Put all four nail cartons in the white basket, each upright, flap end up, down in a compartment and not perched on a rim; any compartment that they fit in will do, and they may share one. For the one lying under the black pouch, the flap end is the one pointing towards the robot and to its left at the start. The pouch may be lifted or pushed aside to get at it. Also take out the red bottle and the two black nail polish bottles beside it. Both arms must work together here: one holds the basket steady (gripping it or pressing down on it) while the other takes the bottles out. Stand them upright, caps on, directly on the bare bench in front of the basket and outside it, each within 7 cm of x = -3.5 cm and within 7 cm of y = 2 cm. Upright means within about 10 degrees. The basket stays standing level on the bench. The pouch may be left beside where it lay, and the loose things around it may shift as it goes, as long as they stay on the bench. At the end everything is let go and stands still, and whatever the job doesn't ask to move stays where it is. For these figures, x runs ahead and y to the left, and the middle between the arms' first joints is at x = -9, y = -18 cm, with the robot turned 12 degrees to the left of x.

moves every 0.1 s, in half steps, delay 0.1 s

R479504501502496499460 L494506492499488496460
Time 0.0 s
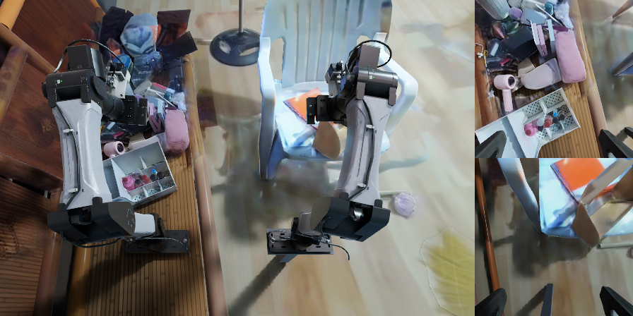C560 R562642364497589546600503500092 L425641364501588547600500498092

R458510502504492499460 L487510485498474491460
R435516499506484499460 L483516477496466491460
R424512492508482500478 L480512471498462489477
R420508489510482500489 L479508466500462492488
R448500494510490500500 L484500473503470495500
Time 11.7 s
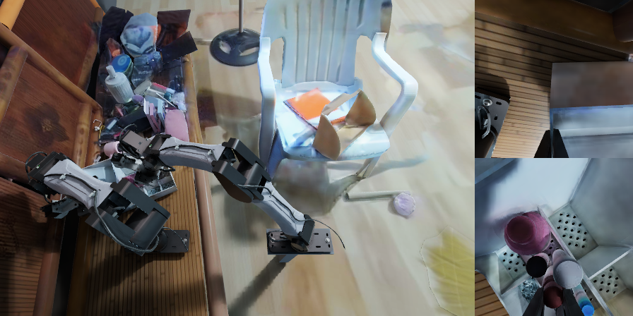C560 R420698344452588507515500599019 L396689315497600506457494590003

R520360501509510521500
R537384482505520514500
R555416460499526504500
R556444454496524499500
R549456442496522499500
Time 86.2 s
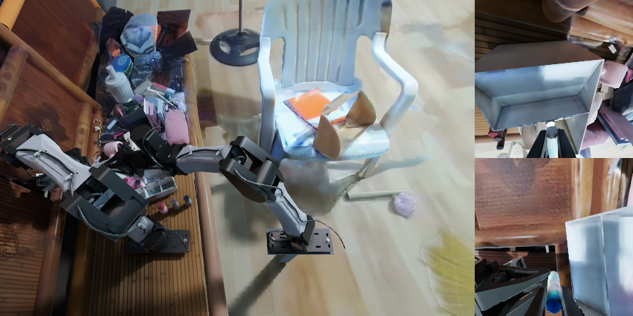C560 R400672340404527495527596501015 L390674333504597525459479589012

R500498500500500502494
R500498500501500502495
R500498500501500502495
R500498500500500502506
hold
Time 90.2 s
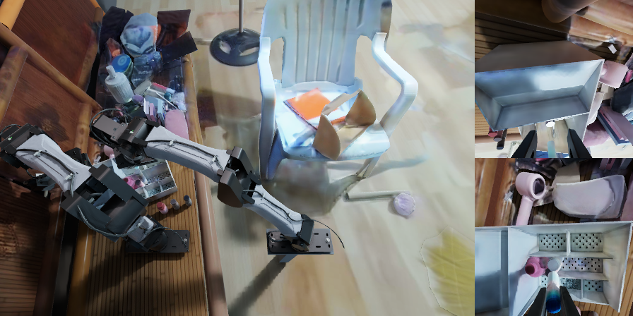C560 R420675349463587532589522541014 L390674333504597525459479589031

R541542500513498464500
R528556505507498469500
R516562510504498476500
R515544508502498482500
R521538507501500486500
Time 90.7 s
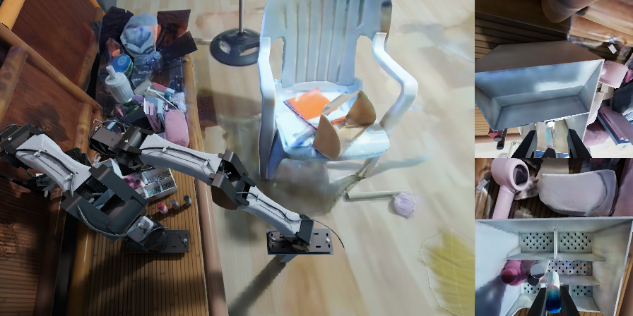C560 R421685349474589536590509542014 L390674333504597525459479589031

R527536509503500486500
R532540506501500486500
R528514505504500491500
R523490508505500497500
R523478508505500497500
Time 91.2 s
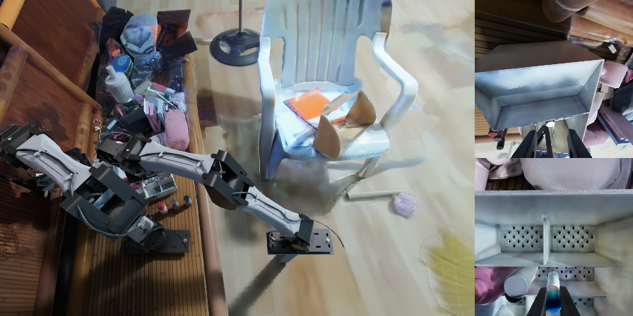C560 R423697349480592534590503543014 L390674333504597525459479589031

R525472506
R527468507
R532470506505500495500
R532470506503500495500
R527466507505500495500
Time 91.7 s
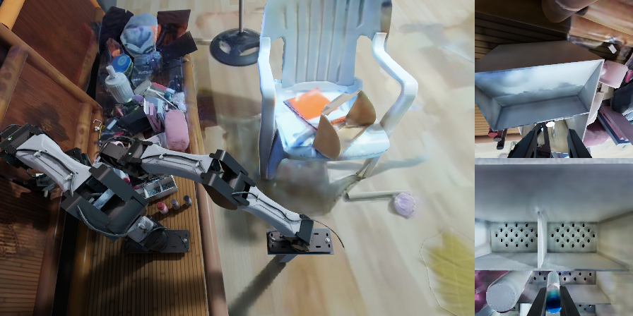C560 R424701348481592534590502543014 L390674333504597525459479589031

R527462507505500495500
R527460507
R527458507
R527460507
R527458507
R523462506
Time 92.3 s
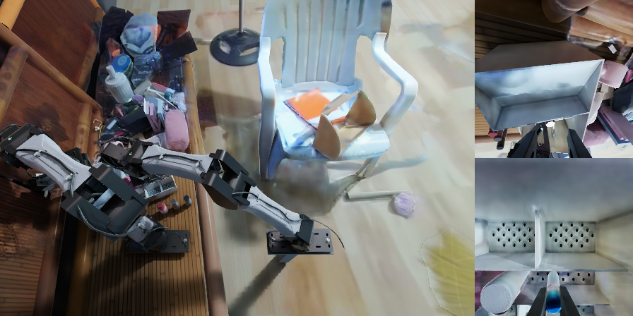C560 R425701349481592535590502543014 L390674333504597525459479589031

R521476505
R520498503499502494500
R515512499498502493500
R509512498
R500508498
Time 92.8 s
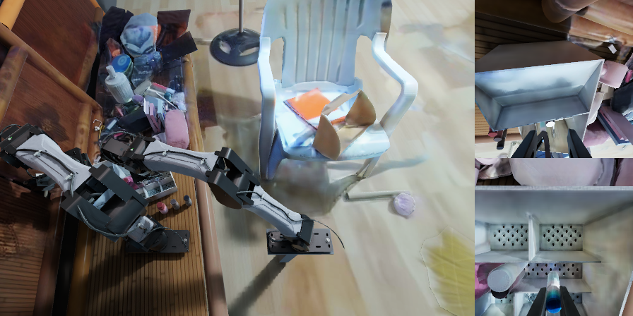C560 R428696350483591537590500543014 L390674333504597525459479589031

R498506500
R496504499
R496504499
R496504499
R496504499
R496504499
R498504500
R498504500
R498504500
R498504500
R493512504
R489520510500498502500
R487528513
R486538517
R486538515
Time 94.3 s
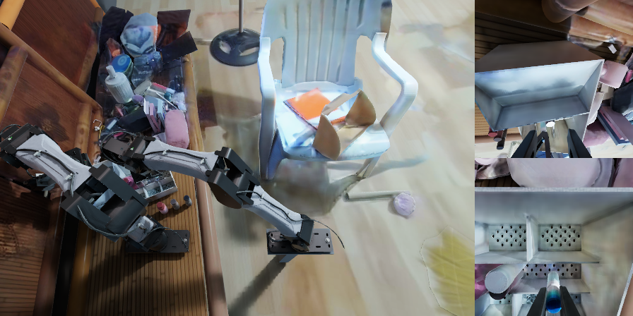C560 R427696350483591537591500542014 L390674333504597525459479589031

R485538511
R486534507
R486528505
R489532503
R493540502
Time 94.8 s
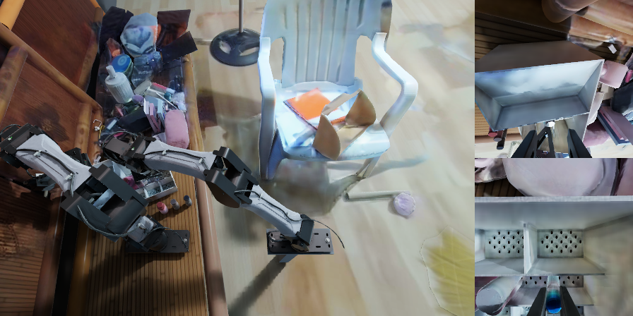C560 R426698352482591537591501542014 L390674333504597525459479589031

R496542501
R496542501
R496538501497498497500
R496538501
R498536500
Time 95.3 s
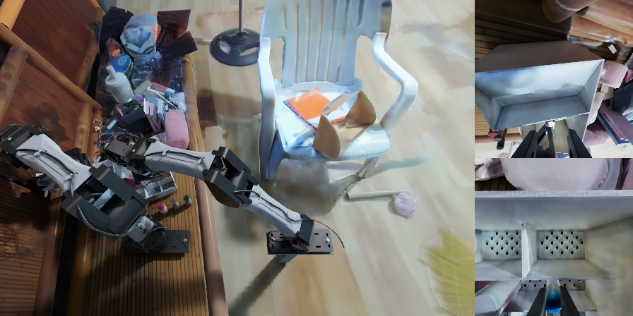C560 R426701352482591537591500542014 L390674333504597525459479589031

R496530499
R496524501
R496524501
R496524501
R496524501
R496524499
R497518497
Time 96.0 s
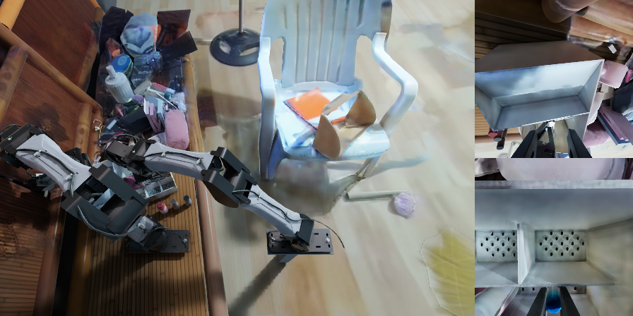C560 R426703352483591537591500542014 L390674333504597525459479589031

R499512498
R499506498
R500506498
R501506496
R501506496
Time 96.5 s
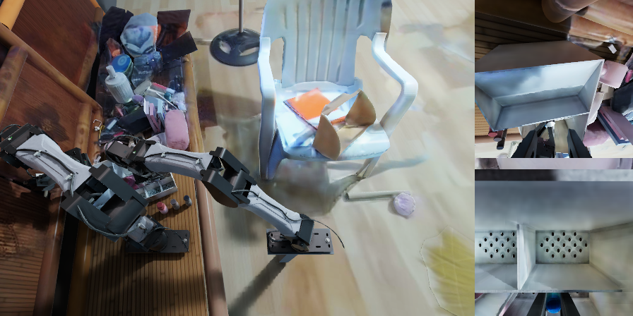C560 R426704353483591537590500543014 L390674333504597525459479589031

R501506496
R500504498
R502504499
R502504499
R502504499
R502504499
R502504499500500498520
R502504499500500498520
R502500500500500500512
R498488501
R498484501
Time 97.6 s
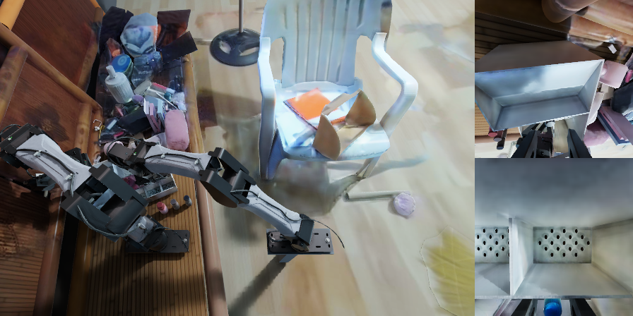C560 R426707352484592535590500543033 L390674333504597525459479589031

R500484502
R502454499504500507500
R508426494506500510500
R510420492506498510500
R506410491505498514500
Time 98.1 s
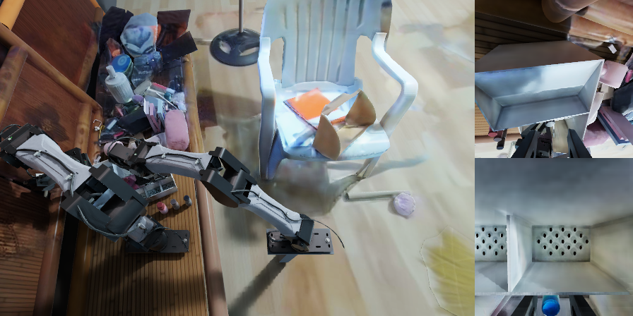C560 R427705351483592535590500543033 L390674333504597525459479589031

R507410489507498514500
R512412482505496512500 L496484517
R516412475505496512500 L490470533500500502500
R518402469508490516500 L491464553500510508540
R520394460510486519500 L498466567503520513540
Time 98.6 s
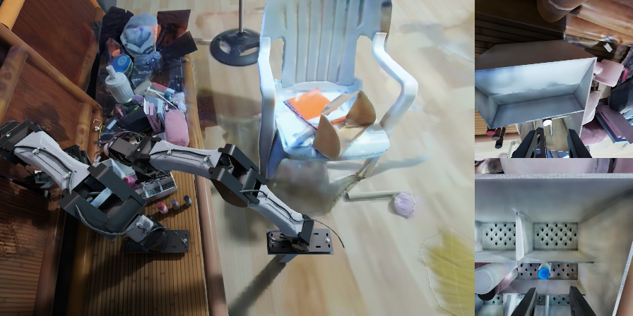C560 R431697350480591536590502543033 L389672336503597526461478589042

R535406459512482519500 L513488559499528512533
R547422466512482519500 L515502547497530514515
R549442475511484515500 L510508535497526514507
R548454481511484513540 L506508534498526516500
R549462485511484513540 L502508535500528516500
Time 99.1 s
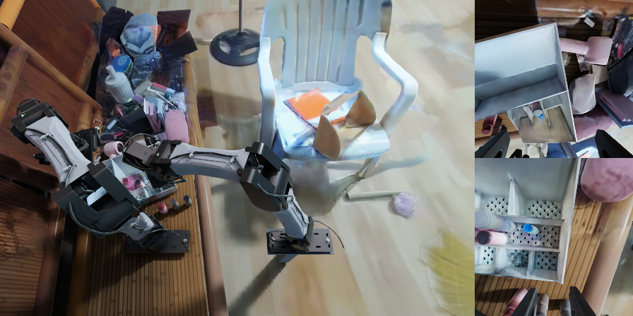C560 R443689342475590537586503551043 L395670346504597525479476595085

R561466484510482511538 L503508538500530516500
R542462488509486513520 L499510531501524515500
R541460493509486514510 L498510533501526515500
R549464493509486513500 L500510535500528516500
R567472487508484510500 L505510540500532516500
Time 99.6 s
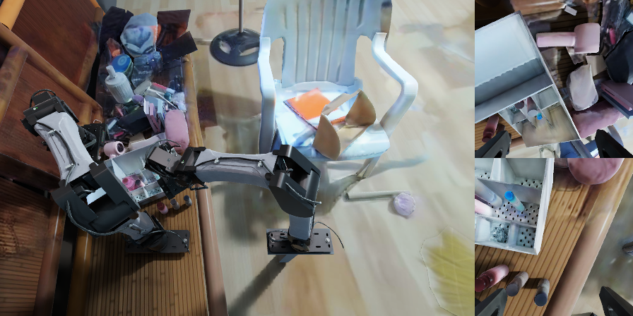C560 R459689338473589536580500560092 L398670352502597525498475597085

R545468492508488510500 L500510533501524515500
R541468493507486512500 L496506534502524517500
R547470493507486512500 L497502538504528517500
R569476486506484508500 L501500546504532519500
R546470490506488510500 L497500538504526517500
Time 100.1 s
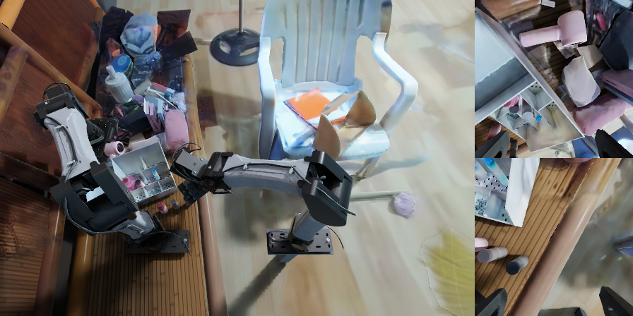C560 R472689335471589536576499565092 L401671356500597526514475596085

R543468492507488512500 L496496544506528520500
R554474490508488510500 L496492550507532522500
R558478491506490510500 L498492551507532520500
R545470494507492512500 L502492560509538523500
R536474496506494510500 L503488564510542525500
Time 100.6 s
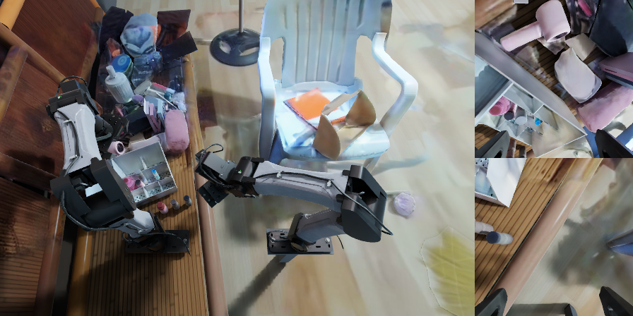C560 R484687333466587537573499569092 L405672362499597526534476591085

R524482493504496507500 L509488572512548528500
R512486495503496505500 L511488575512550528500
R503486497 L511490575511552529500
R501488496 L510488577511552529500
R502488499 L510488579511552529500
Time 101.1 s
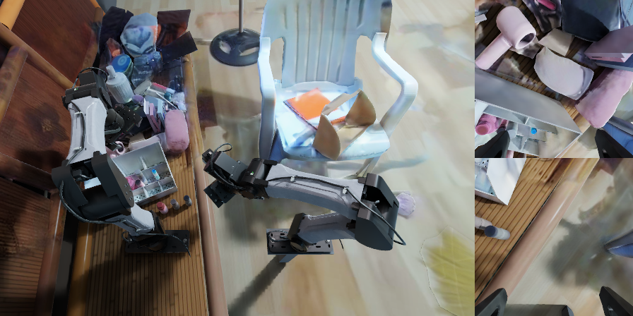C560 R488686333464585538572499570092 L411673371498596528564480574085

R502488499 L512488579512552528500
R502488499 L512488579514552528500
R500492498 L516488580514552528500
L517488584514552528500
L517490591514552528500
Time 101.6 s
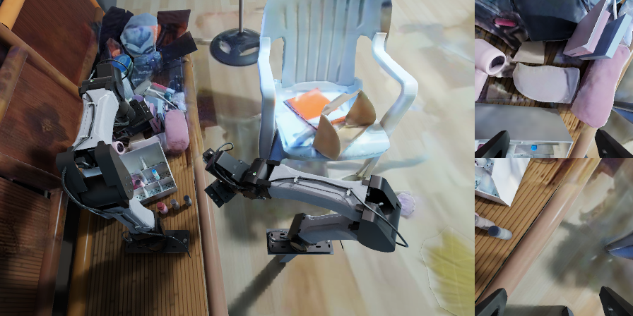C560 R488684333462585538571500570092 L416674381497595530585487552085

L516494596512550526500
L517498601511546523500
L512502604509538521500
L509504601510532517500
L500500578509520513500
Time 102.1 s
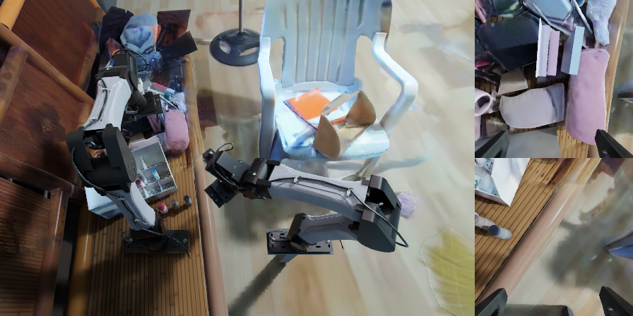C560 R488684333463585538571500570092 L421676395497595532597495525085

L496500569510514511500
L492498566510510509500
L494500567510508509500
L496504561508506508500
L497502549509504506500
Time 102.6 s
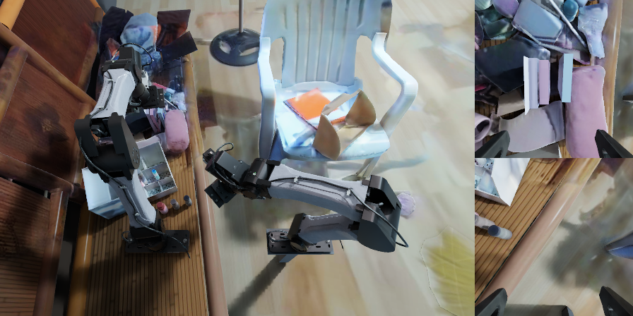C560 R488684333463585538571500570092 L421678404497595532598497518085

L495498546509504506500
L496496544509502506500
L495496548509502506500
L494500544509502506500
L494500542507502506500
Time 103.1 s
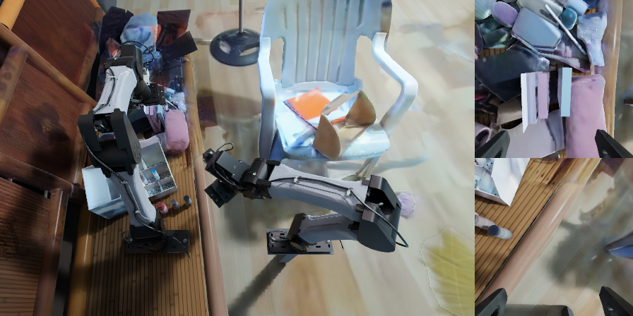C560 R488684333463585538571500570092 L420679409496594533598498518085

L495500540507502506500
L495498536507502506500
L496498526507502506500
L497498522505502505500
L497498522505502505500
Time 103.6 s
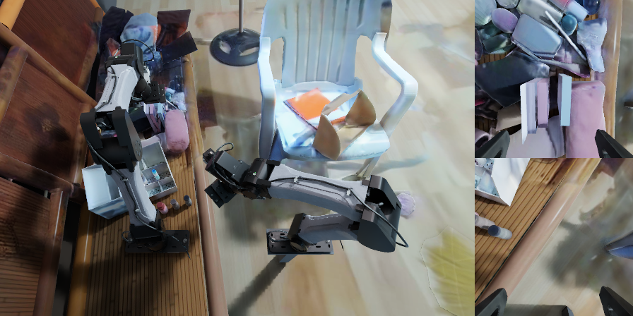C560 R488684333463585538571500570092 L420680411496594534598498518085

L497498522505502505500
L497498522505502505500
L499498520505502503500
L500498516
L499498512
L498496510
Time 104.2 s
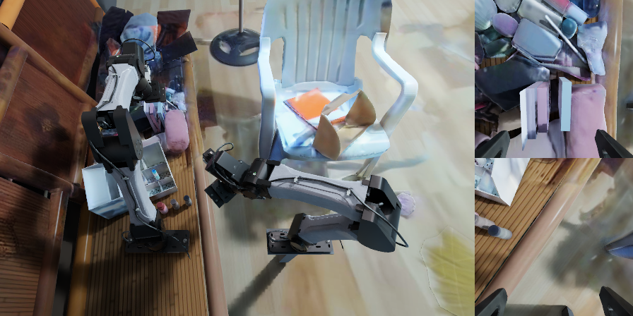C560 R488684333463585538571500570092 L420680413495594535599499517085

L499498506
hold
hold
hold
hold
